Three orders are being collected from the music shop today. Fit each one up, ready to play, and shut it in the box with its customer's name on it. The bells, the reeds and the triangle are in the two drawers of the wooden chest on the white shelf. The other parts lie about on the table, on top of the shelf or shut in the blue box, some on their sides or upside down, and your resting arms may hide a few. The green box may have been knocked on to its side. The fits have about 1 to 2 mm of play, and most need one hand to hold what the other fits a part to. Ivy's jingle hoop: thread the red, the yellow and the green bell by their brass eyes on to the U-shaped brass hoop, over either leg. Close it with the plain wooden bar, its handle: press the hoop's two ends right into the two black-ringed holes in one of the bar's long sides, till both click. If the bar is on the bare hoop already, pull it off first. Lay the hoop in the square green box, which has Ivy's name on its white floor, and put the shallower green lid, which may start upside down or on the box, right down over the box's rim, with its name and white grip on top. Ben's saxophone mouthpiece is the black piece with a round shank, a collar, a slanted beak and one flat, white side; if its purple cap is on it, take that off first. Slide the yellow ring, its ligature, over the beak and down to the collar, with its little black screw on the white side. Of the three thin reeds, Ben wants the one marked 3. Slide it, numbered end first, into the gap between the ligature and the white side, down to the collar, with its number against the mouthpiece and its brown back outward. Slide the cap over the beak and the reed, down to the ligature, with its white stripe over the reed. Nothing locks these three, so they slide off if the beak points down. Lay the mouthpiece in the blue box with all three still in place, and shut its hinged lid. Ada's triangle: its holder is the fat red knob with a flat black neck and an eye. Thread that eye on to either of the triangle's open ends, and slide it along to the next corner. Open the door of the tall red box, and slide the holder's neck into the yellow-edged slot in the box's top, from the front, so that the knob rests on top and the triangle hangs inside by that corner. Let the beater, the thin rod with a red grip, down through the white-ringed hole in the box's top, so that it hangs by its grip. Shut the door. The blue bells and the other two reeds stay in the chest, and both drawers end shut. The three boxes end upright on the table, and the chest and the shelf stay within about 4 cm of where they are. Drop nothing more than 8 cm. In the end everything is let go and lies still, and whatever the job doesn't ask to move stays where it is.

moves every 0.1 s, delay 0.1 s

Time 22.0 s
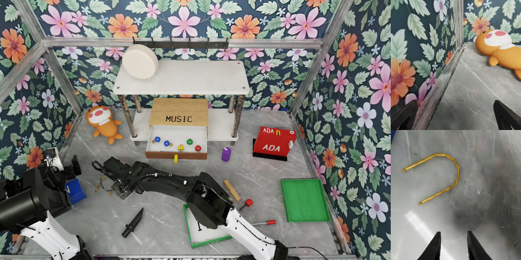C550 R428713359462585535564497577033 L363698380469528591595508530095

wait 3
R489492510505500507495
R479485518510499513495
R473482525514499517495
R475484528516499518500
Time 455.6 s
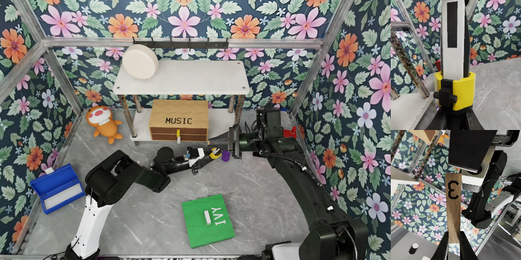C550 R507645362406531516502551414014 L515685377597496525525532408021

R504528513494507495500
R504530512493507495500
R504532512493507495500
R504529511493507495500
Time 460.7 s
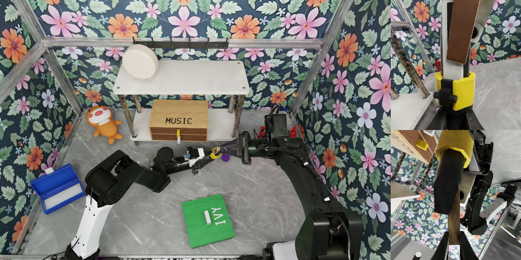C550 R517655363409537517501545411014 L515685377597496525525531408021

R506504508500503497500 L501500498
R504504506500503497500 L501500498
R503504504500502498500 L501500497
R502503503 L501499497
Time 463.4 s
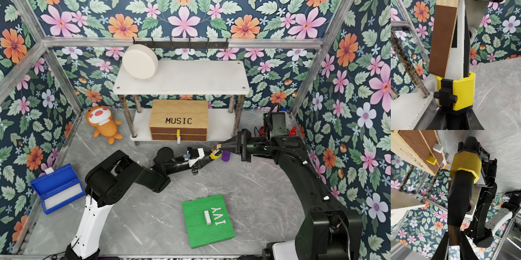C550 R518657368414544525498546411014 L515685377597496525525531408021

R497501494498498502500
R498501496
R498500496
R498500497
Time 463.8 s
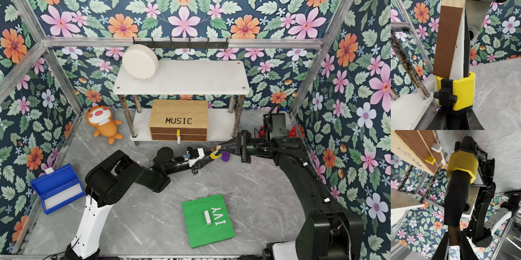C550 R518657367414544524498546411014 L515685377597495524525532408021

R498500497
R498499498
R498499499
R498499499
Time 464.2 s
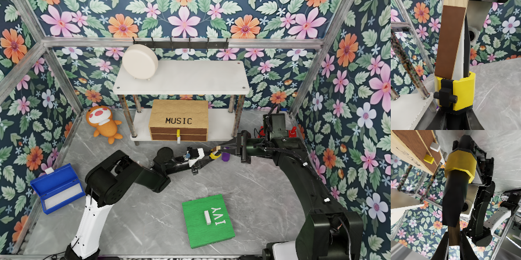C550 R517658366413544524499545411014 L515685377597495524525532408021

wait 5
L500502500
hold
R499500499
R500501497 L500502500
R500501497
R501501496501499501500
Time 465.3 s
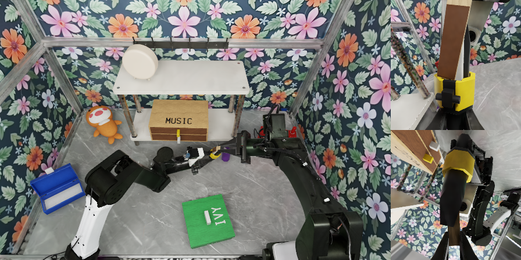C550 R517658366413543523499545411014 L515685377597495525525532408021

R502500495501499502500
R502500495501498502500
R503500496500498501500
R503500496498498501500
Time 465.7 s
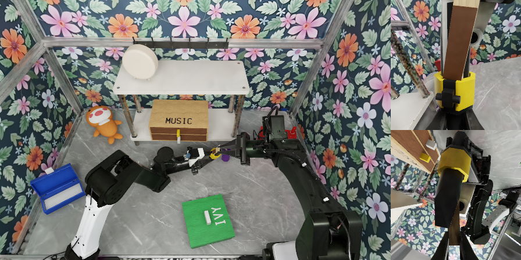C550 R517659365412542521500545410014 L515685377597496525525532408021

R504501497494497502500
R504502499491497503500
R504503502488497502500
R503504503487498501500
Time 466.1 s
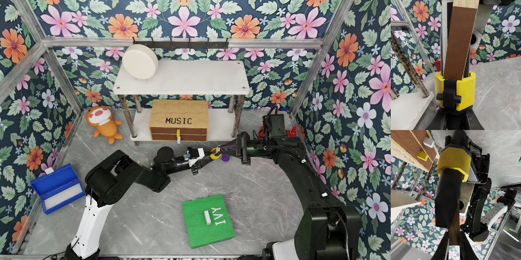C550 R517659365410541517501542409014 L515685377597496524524532408021

R503503504489499499500
R504502504491500499500
R504500505494500498500
R504500505495501498500
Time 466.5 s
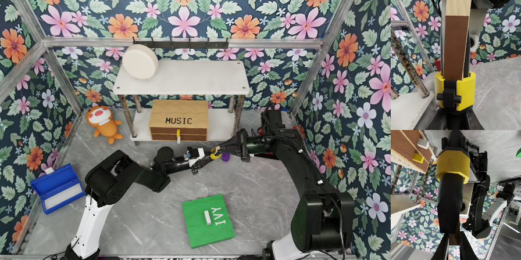C550 R517659367410541512503534406014 L515686377597496525524532408021

R504500503497501498500
R505500502
R505500502
R505500502
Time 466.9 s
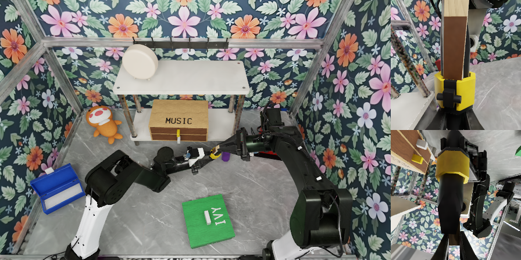C550 R517659368409541511504533406014 L515685377597496525525532408021

R505501502
R505501502
R504501501
R502502501
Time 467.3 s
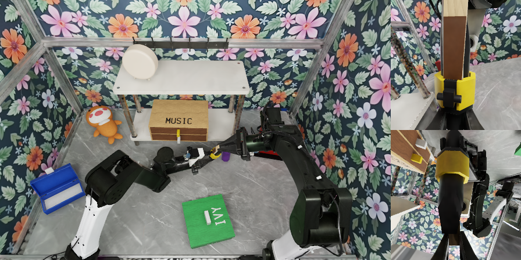C550 R517658368410541510504532405014 L515685377597496525525532409021

R502502501
R502502501
R502502501
R502502501
R502502501
R502502501
R502502502
R501502501
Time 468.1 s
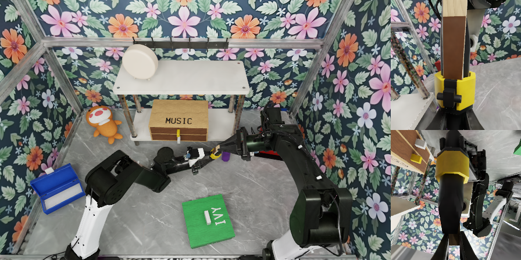C550 R517658367410542510504531405014 L515685377597496525525532408021

R501502502
R501502502
R501502501
R501502501
R501502501
R501502501
R501501501
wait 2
R499500501
R497500500499499500500
R497500500
R497500500
R497500500
R497500500
R498500501
hold
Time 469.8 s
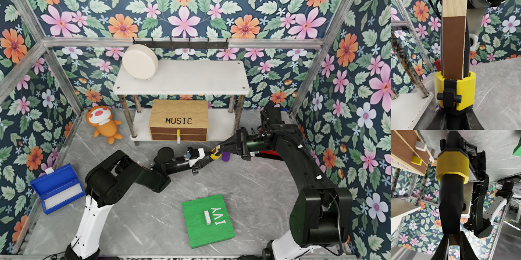C550 R517659368410543510504530405014 L515685377597496525525531408021

hold
hold
hold
R499500500501500500514
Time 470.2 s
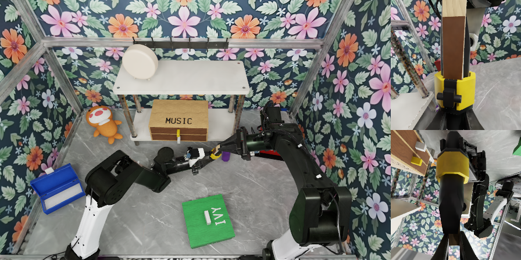C550 R517659368410543510504530405014 L515685377597496525525531408021

R499500500501500500510
R499500500501500500506
hold
hold
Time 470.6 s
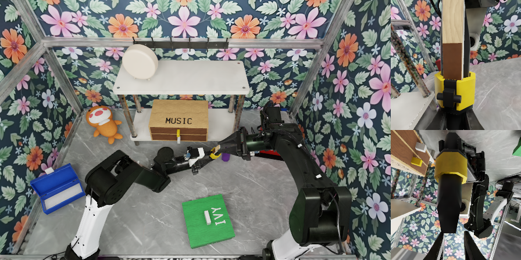C550 R517659368410543510504529405024 L515685377597496526526531408021

hold
hold
hold
hold
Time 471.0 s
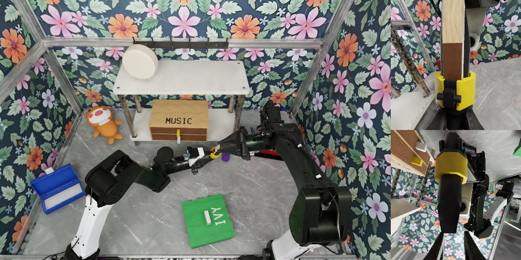C550 R517659368410543510504530405024 L515685378597496526526531408021

hold
L501499498
L501499498
L501499498
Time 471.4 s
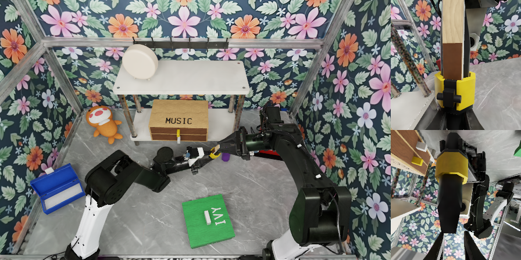C550 R517659368410543510504531405024 L514686378596496526526531408021

L501499498
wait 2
R503495490498499500530
R506491480496497499530
R521489481498497496516
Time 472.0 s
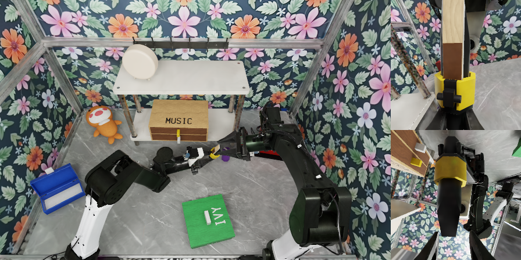C550 R517660367411544509504528404045 L515684377597494524525533409021

R535484487502497493500 L500507504497499502490
R537495506510498478500 L497511497493501503490
R529514517513497465500 L495514488491503504490
R518525520514495458500 L490518474487506506490
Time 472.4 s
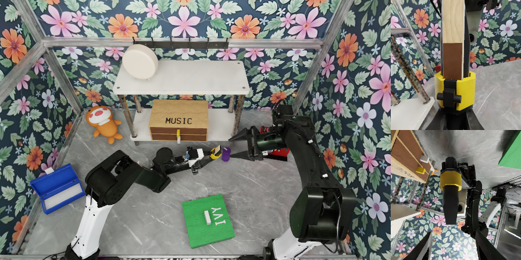C550 R528659367421560512509531405053 L514684375597493523523533409021

R514526522514495456500 L487519463484508507490
R514523525515495456500 L485518454482510508490
R516521528517496455500 L485519449480511508490
R516519531518497455500 L484522448479510509490
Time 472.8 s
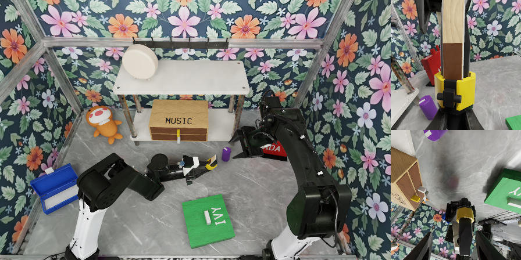C550 R531669371453587515531532410053 L509687362599501514514523404021

R516517533519497455500 L483525449478510509490
R512516536520497456500 L484524455480509509490
R509515539521498457500 L485523461482507508490
R503518538521498457500 L489519472486505507490
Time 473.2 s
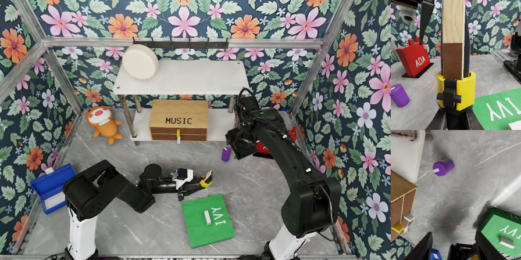C550 R532676376487596525548528417053 L504690348600508505504510401021

R501523537520498457500 L492516480489503506490
R498528534518498457500 L496513490492502505490
R497528533518499457500 L497512494493501505490
R493528532517498460500 L498513497493500505490
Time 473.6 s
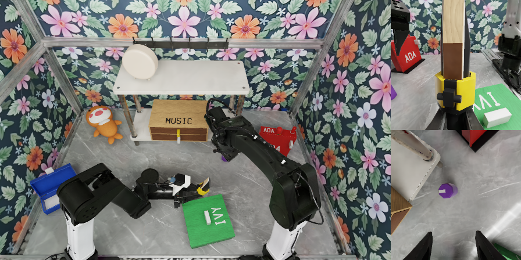C550 R530686383524589539564516424053 L502691342600510501501505400021

R489528530517496463500 L498513497493500505490
R496529529512497473500 L498513497493500504490
R504530528508497483500 L498513497494500504490
R512522522504499490500 L498512498495500504490
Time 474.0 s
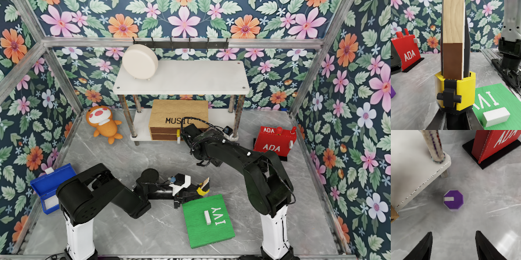C550 R526699389548573549571500430053 L502692342599511501501503400021

R516516516502501494500 L499509499496500503490
R512507511502501496500 L500506499497500502490
R507503508501501497500 L500503500
R503501506501500497500
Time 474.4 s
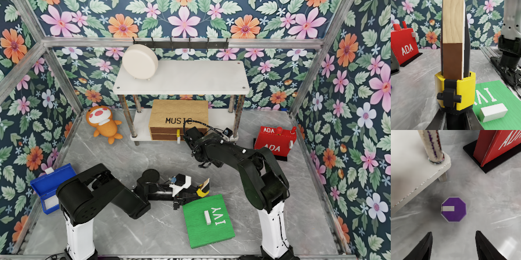C550 R529704392551570550571497430053 L502694341599514501501499400021

R503500505
R503500506
R503500505
R503500505
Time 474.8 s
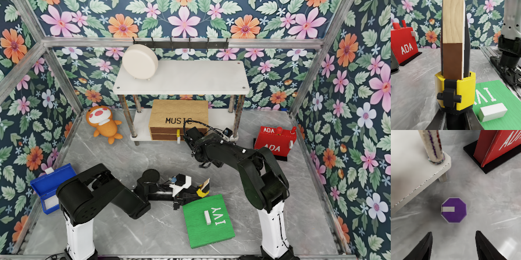C550 R529705393552570550572497430053 L502694341599514501501499400021

R502498504
R501497504
R499496503
R498497503
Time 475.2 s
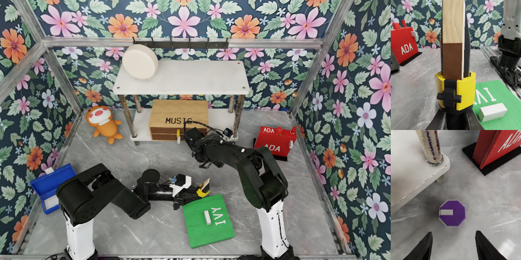C550 R530705393553569550571495430053 L502694341599514501501499400021

R498498502
hold
hold
hold
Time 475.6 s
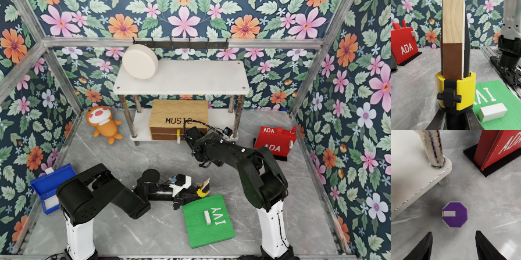C550 R530705394553568550571496430053 L502694341599514501501499400021

R502505504501501501500
R504510509502502502500
R507514513
R509516513
R506513509
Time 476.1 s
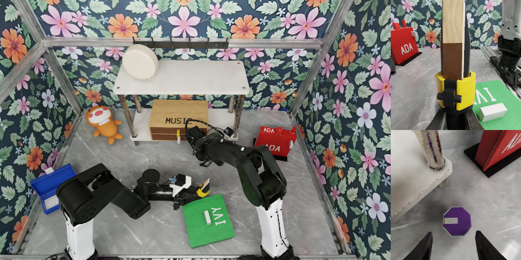C550 R531707397553568550570498428053 L502694341599514501501499400021

R505511506
R504511503
R505513501
R506515499497499499500
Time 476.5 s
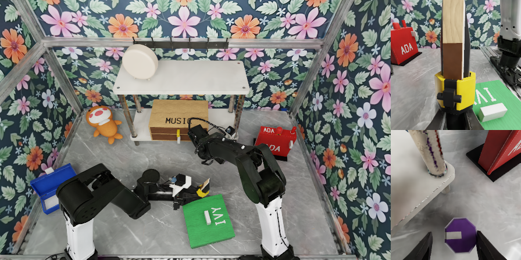C550 R533709400553567551570500428053 L502694341599514501501499400021

R506516498496499499500
R507515497496499499500
R507514496496500500500
R506512495497500500500
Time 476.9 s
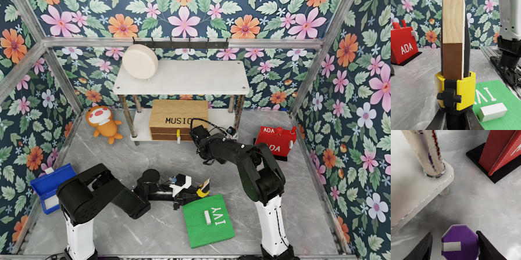C550 R535711401554567551569498428053 L502694341599514500501499400021

R504512494497500500500
R502511494497499500500
R501510494497499500500
R502509494497499500500
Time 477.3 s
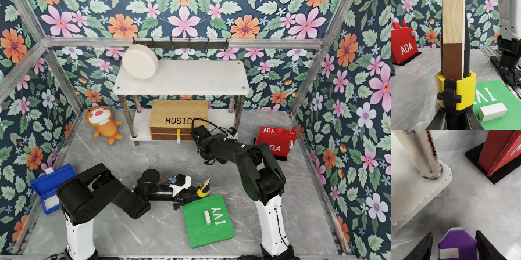C550 R536712401554567550569498428053 L502694341599514500501499400021

R502509494497499500500
R501508495
R500504497
R499502499
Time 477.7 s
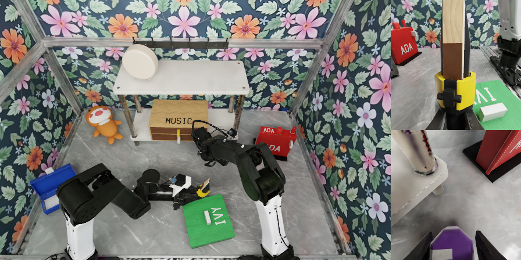C550 R537713400555567549569496428053 L502694341599514500501499400021

R499502499
hold
hold
hold
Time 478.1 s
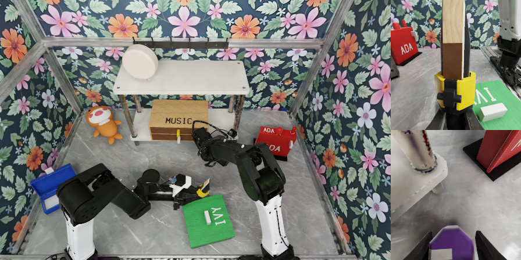C550 R536714400554568549570496428053 L502694341599514500501499400021

hold
hold
R500499500500500500495
R500499500500500500495
R500499500500500500490
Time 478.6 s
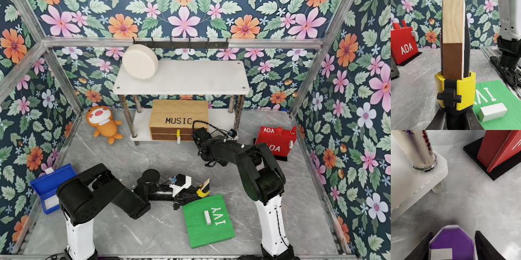C550 R536714400554568549570496428051 L502694341599514500501499400021

R500499500500500500490
R500499500500500500490
R500499500500500500490
R500499500500500500490
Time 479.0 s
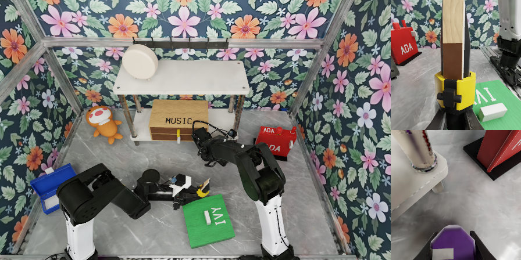C550 R536714400554568549570496428038 L502694341599514500501499400021

R500499500500500500490
R500499500500500500495
R500499500500500500495
R500499500500500500495
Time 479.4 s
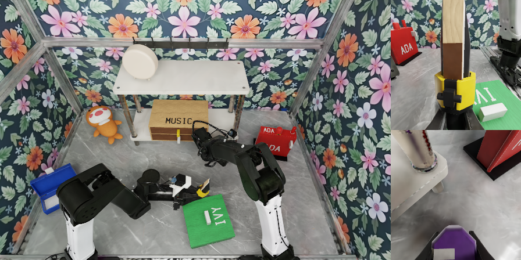C550 R536714400554568549570496429036 L502694341599514500501499400021

R500499500500500500505
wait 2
R502492497498500499500
R504486493496500498500
R501471491496499499500
R497457492497497501500
R491440486501493505500
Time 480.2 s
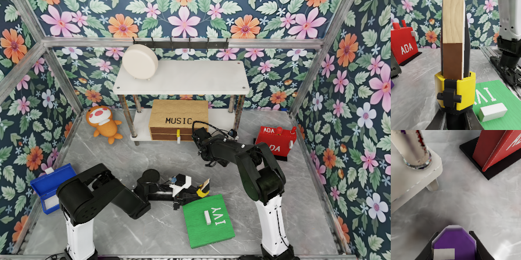C550 R537713397555570545570491429036 L502694341599514500501499400021

R486429480504489509500
R486426469505487510500
R486434460503486509500
R486443456500485508500
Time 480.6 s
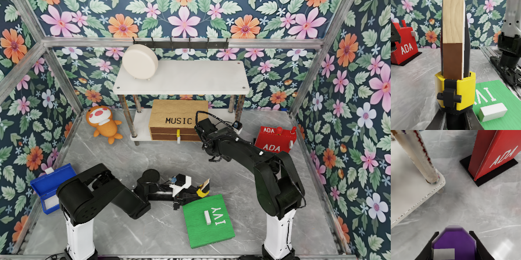C550 R536692392545572552576500435036 L502694341599514500501499400021

R487449456498485507500
R488450456499485507500
R489448456499486507500
R487448456501486508500
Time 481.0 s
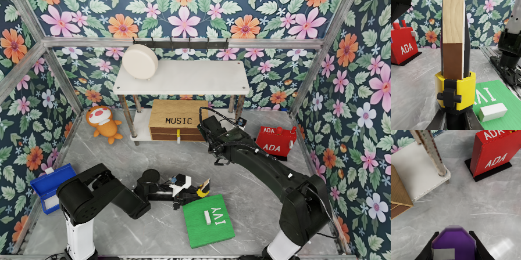C550 R532675379532575558584507446036 L502694341599514500501499400021

R486448457502487509500
R483452456504489511500
R482456454506490511500
R481466452506491511500
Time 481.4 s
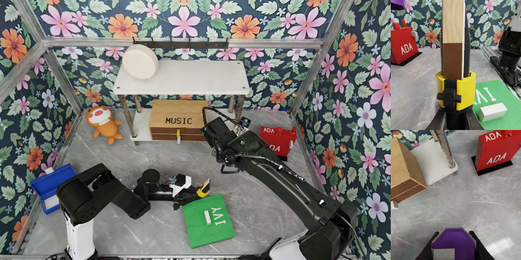C550 R528661366518576563589514457037 L502694341599514500501499400021

R481473451506493512500
R479481456505494512500
R479487460505494511500
R482501476505497507500
